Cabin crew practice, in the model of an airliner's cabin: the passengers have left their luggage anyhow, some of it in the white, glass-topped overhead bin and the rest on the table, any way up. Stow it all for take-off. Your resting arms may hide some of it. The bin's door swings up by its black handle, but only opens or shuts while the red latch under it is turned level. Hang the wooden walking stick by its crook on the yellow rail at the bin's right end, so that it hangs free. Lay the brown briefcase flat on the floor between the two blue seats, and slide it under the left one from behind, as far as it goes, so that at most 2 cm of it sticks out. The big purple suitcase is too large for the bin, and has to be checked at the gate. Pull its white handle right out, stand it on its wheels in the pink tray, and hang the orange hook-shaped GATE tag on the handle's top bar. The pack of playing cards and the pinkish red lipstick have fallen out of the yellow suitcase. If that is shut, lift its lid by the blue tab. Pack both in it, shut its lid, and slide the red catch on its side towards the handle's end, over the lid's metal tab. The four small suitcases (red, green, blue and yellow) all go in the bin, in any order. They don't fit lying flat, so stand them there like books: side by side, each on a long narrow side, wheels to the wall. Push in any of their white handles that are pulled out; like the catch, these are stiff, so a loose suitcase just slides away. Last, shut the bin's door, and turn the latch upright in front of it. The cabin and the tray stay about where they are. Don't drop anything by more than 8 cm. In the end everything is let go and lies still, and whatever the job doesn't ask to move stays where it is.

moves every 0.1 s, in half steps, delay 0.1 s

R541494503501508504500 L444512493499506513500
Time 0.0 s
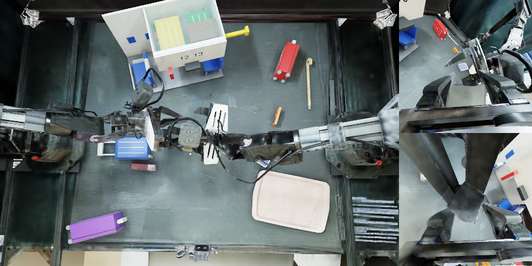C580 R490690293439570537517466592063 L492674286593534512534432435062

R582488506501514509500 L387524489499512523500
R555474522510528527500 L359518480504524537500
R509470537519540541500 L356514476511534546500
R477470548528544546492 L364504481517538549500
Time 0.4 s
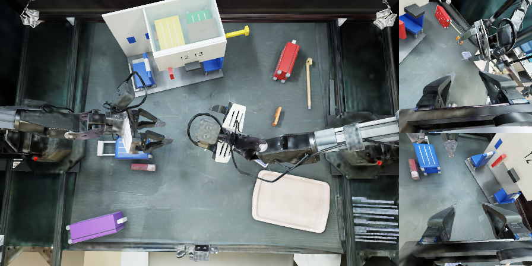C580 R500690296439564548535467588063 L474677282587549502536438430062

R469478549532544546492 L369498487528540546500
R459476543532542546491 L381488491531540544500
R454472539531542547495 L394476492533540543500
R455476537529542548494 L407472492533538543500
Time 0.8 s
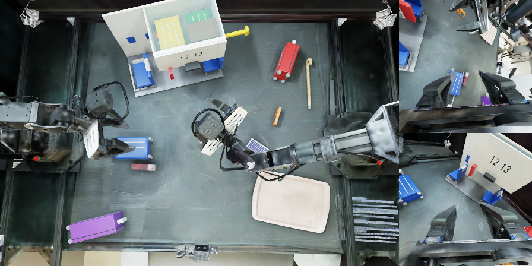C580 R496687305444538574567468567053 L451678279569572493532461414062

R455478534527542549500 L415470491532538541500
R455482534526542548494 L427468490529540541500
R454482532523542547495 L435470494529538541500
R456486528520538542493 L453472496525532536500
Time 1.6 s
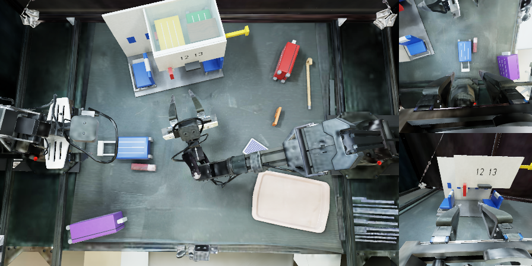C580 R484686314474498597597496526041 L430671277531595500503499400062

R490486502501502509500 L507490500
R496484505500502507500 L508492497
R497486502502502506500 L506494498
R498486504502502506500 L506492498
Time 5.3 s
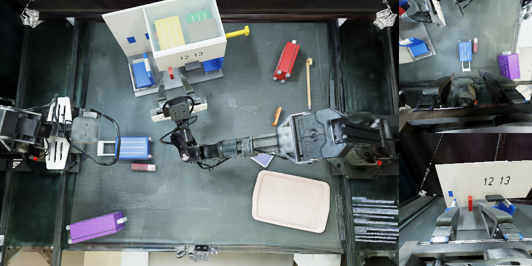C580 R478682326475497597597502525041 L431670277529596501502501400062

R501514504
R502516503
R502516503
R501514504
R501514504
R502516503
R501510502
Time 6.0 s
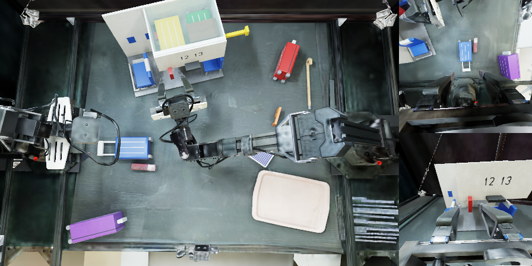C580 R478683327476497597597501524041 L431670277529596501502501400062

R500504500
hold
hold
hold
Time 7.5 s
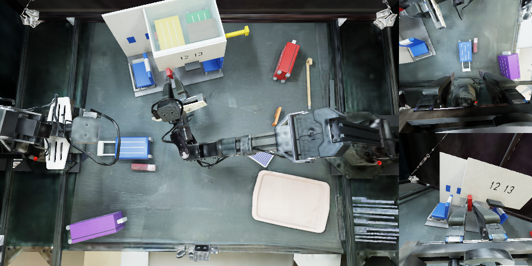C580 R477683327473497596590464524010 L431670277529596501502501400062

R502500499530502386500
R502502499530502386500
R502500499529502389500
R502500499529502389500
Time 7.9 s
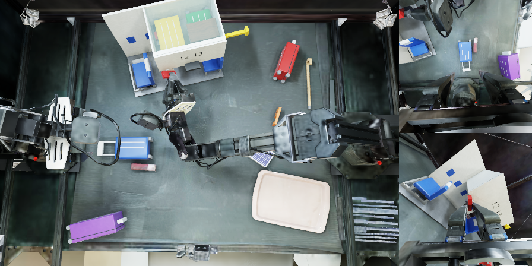C580 R476682327471499596538408511010 L431670277529596501502501400062

R502500499518502431500
R503498500507504475500
hold
hold
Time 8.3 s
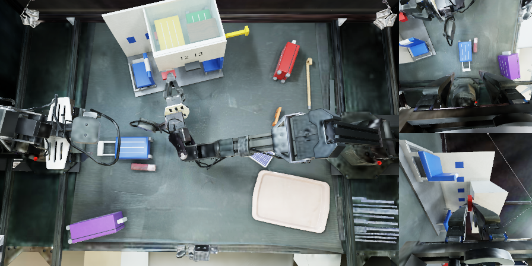C580 R475682326471501596499400501010 L431670277529596501502501400062

R503496500
R503498500
hold
hold
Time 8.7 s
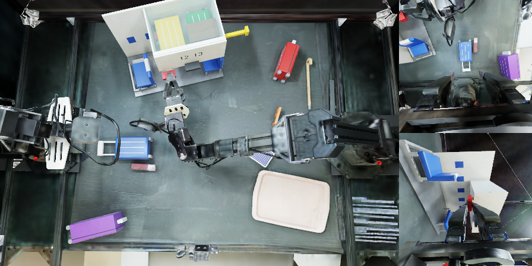C580 R475682326471501596499400501010 L431670277529596501502501400062

hold
hold
R502496499498500501515
R503500500500500500515
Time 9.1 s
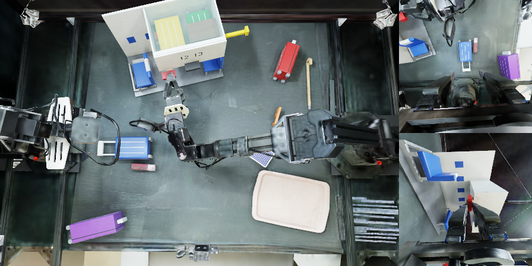C580 R475682327472501596500400501012 L431670277529596501502501400062

R500498500500500500510
hold
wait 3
R508496460500498503500
R520496420501500504500
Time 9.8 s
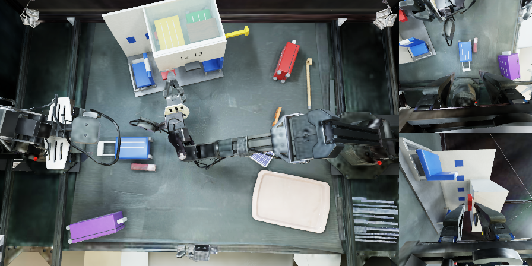C580 R475682326473501596500400501023 L431670277529596501502501400062

R526492426488504525505
R523484449476508546505
R527480490466516563509
R529480514459520570507
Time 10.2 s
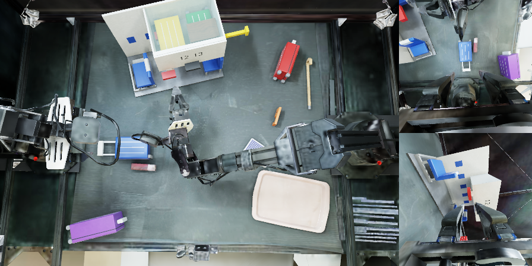C580 R479683316475505597518402509029 L431670277529596501502501400062

R529476516457522574509
R528476519457522574506
R526478516457520574510
R528480515457520574507
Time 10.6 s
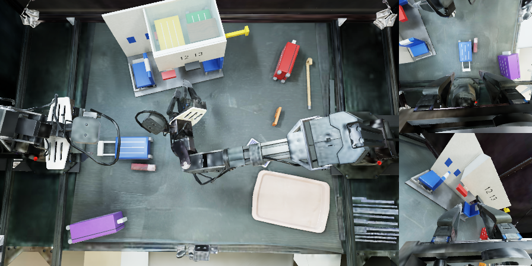C580 R485680319482520596562426527040 L431670277529596501502501400062

R526480513457520574510
R526480513457520572507
R528480515458520569509
R530478515458520569506
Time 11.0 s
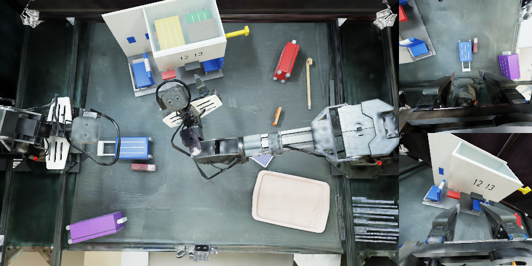C580 R490678321480536591591471531052 L431670277529596501502501400062

R523490525472514544505
R517504535486508522500
R508516539495504506500
R500518539
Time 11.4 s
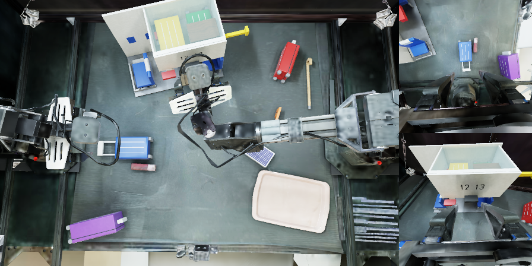C580 R493677325477544587597501525057 L431670277529596501502501400062

R499518533
R498522526502500496500
R499522516503500493500
R500520507501498494500
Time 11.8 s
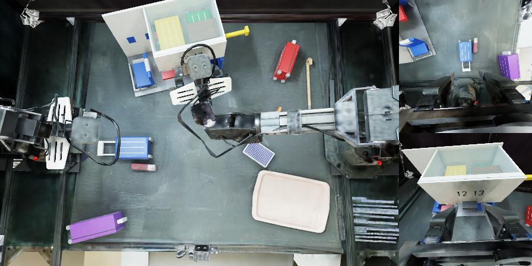C580 R493678330477544587597503524057 L431670277529596501502501400062

R500514503
R500514503
R501514504
R502512503
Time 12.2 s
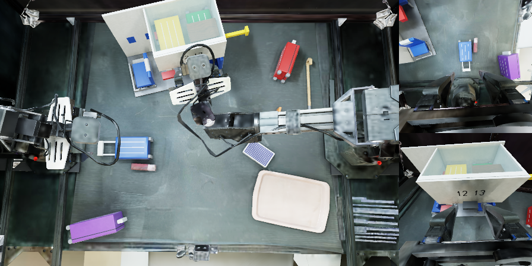C580 R492679331476544587597503525057 L431670277529596501502501400062

R502512503
R503512500
R500506500
R500502500
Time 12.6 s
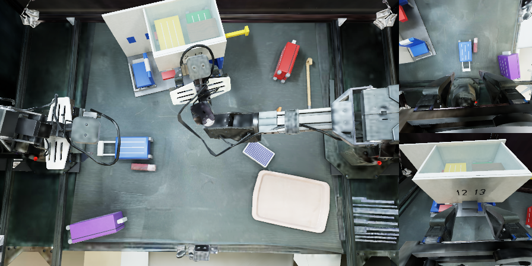C580 R493680331477544587597501525057 L431670277529596501502501400062

hold
hold
R500498500500500500477
R500500500500500500477
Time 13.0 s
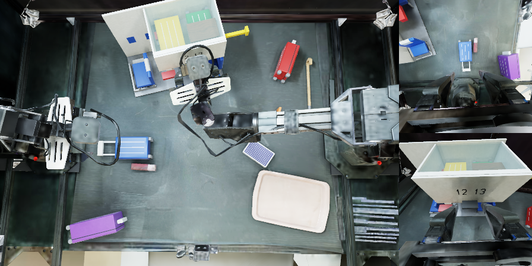C580 R493680331477544587597501525053 L431670277529596501502501400062

R500500500500502500487
R499498498500500500495
R498498501500500500495
R500500500500500500495
R509490474492500496505
R518480449485502493500
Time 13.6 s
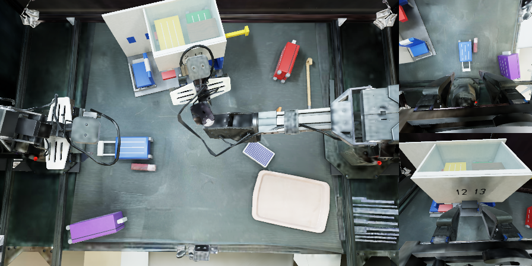C580 R493680331477545587597500525040 L431670277529596501502501400062

R521466436480502489500
R526454436477502492500
R524444447475502493500
R523432457475504496500
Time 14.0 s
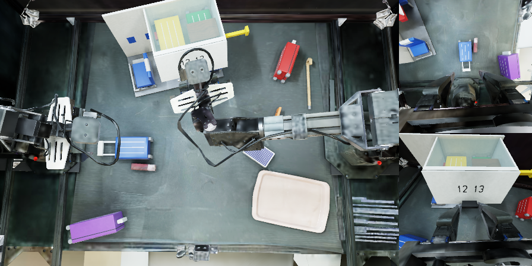C580 R495676322480555581597496526040 L431670277529596501502501400062

R520424469476506497500
R518416480476506497500
R514408495476506500500
R510404508477506502500
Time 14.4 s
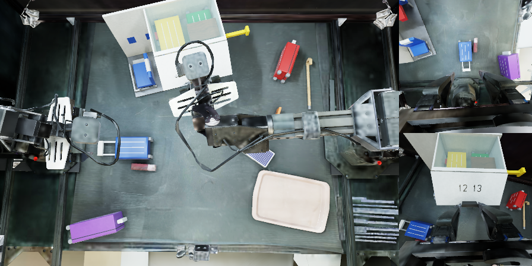C580 R497668316484568572596494527040 L431670277529596501502501400062

R506402525478508503500
R500400539479508505500
R496414554478508503500
R494430565478508501500
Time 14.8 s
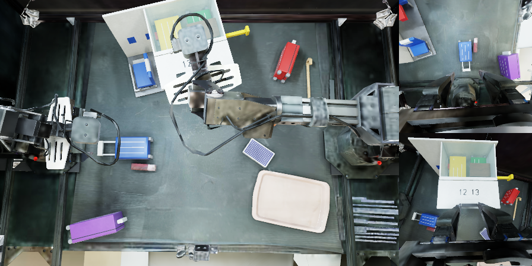C580 R497655316486578561596496527040 L431670277529596501502501400062

R486442574481506504500
R479448581482504505500
R484468560489504505500
R491488536495504503500
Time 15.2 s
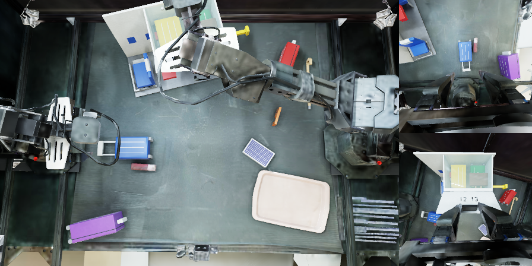C580 R495645325487585551596499527040 L431670277529596501502501400062

R497498517
R497498517
R496498515
R496498515
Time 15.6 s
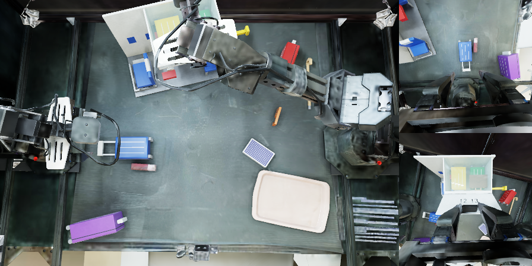C580 R494645326488586549597499526040 L431670277529596501502501400062

R496498515
R496500515
R496498515
R496498515502500503517
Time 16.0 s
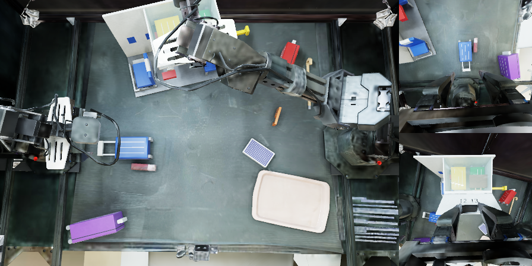C580 R494645326488586549597499526040 L431670277529596501502501400062

R496500515502500503517
R499498513502502503511
hold
R498496494
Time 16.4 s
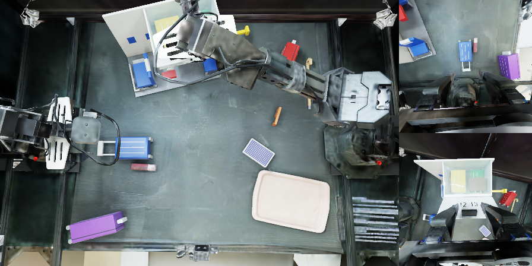C580 R494645329487586550597500525055 L431670277529596501502501400062

R500496493
R499496496
R504464468502498506500
R509434440503496508500
R515440399515506507500
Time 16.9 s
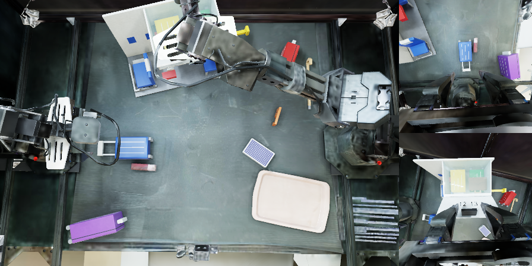C580 R494644327487585551597499525055 L431670277529596501502501400062

R519458374523518506500
R520494366538524502500
R524512371550526501500
R521528415559518505500
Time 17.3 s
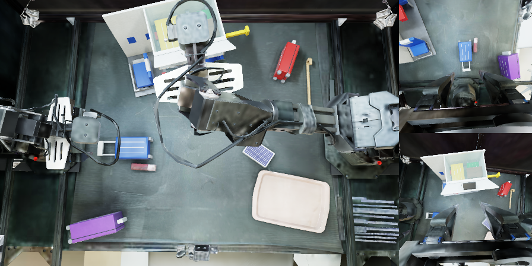C580 R497639306492575565599499513055 L431670277529596501502501400062

R517534454565510508500
R513546515564498511496
R510556556561490511500
R517568593550480509493
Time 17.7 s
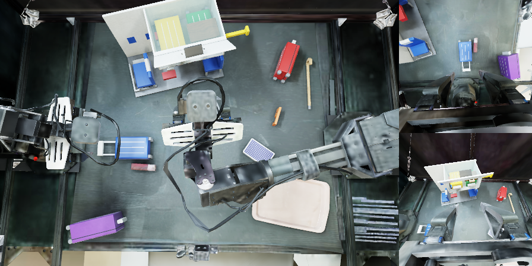C580 R499648299493546589600501507054 L431670277529596501502501400062

R522576614541474506495
R531568617527478503493
R537560604517482503495
R535536571513490501500
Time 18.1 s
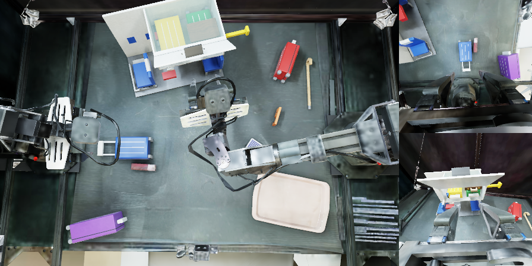C580 R502661317479525595598502521046 L431670277529596501502501400062

R529520545512494499500
R518506522509498499500
R510500510
R505496507
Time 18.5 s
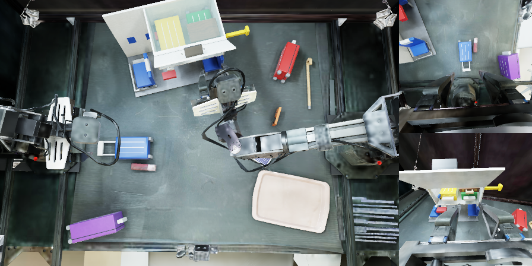C580 R506665324475520595597500526044 L431670277529596501502501400062

R505496507
R505496507
R506496508
R503498505
R502498503
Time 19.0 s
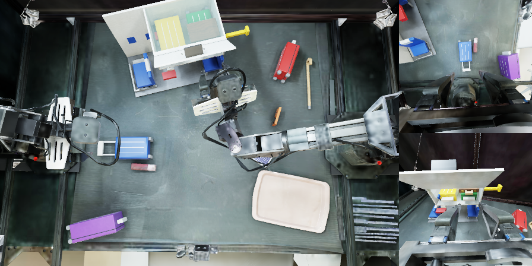C580 R506665325475519595597500525044 L431670277529596501502501400062

hold
hold
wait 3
R496506525500498500500
R489512544498496501500
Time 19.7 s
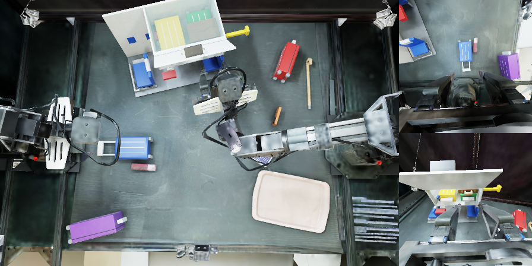C580 R506664325475519595597500525044 L431670277529596501502501400062

R493512542
R493514539
R491514533
R489518530500496497500
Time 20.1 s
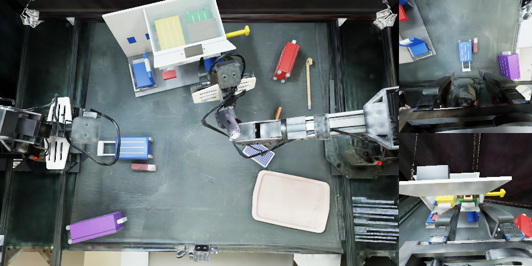C580 R505665333474519595597502526044 L431670277529596501502501400062

R492518523
R493518517
R492518513
R492518516
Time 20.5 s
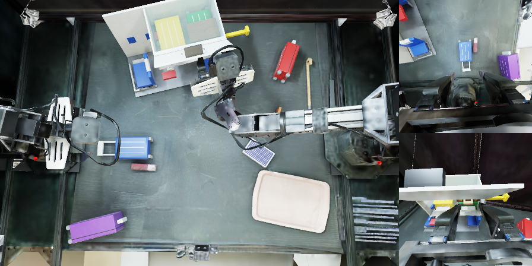C580 R504665337473518595596502527044 L431670277529596501502501400062

R491516519
R491516519
R489514515
R491512511
